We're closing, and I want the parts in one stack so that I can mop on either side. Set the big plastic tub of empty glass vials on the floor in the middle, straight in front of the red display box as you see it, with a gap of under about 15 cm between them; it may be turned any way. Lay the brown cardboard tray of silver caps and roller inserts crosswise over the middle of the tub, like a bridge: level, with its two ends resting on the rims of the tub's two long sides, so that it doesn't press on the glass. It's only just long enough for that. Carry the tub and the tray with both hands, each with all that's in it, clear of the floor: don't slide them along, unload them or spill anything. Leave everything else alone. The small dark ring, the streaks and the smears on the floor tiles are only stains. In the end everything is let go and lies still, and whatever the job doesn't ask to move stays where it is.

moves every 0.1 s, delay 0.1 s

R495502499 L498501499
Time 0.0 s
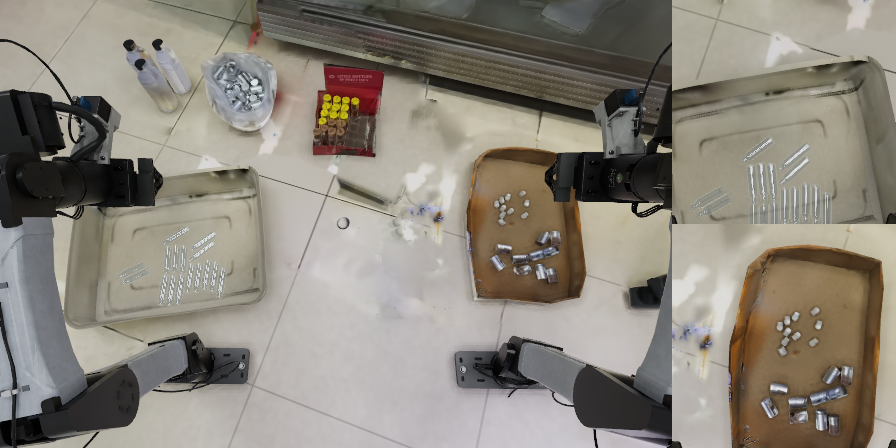C570 R587637323499588547600501499092 L411636324500588548600502497092

R489503497 L496502499
R477506494500500501500 L492506497500500499500
R468505492502500502500 L487508496
R464504490503501503500 L484509495501501498500
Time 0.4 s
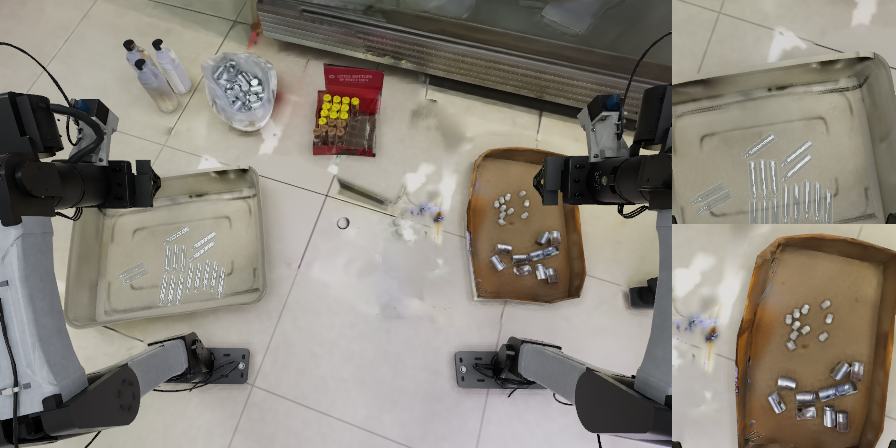C570 R582640322498590544600502502092 L408638323499589546600501499092

R464504489503503503500 L483507495503502498500
R464505489502504504500 L483507494504503498500
R465506490502505504500 L483507495504503498500
R465506490502505504500 L484507495503504498500
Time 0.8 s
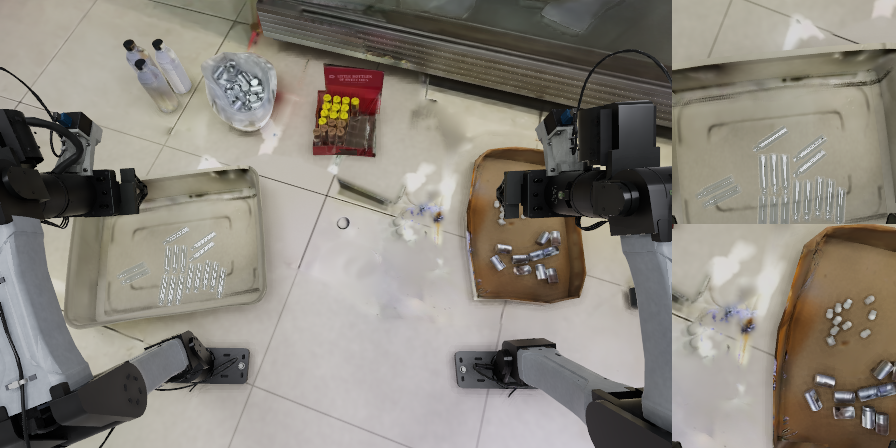C570 R566644319493590544600505506092 L400643321501589546600497504092

R465506490502505504500 L484508495503504498500
R466506491503505504500 L483509496504504498500
R466506491503506504500 L482510497504504497500
R467506491502506505500 L483510497503504497500
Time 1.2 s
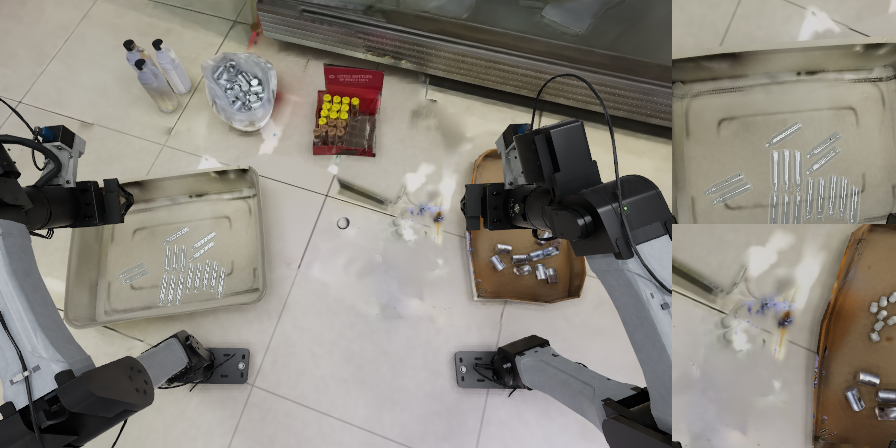C570 R554648316490590543599507508092 L394646318502589546600495506092

R466505491502506505500 L483511498503504497500
R466506492502505505494 L482512499503504497494
R465508493502505505494 L481513499503503496494
R465510494501505504494 L481512499503503496494
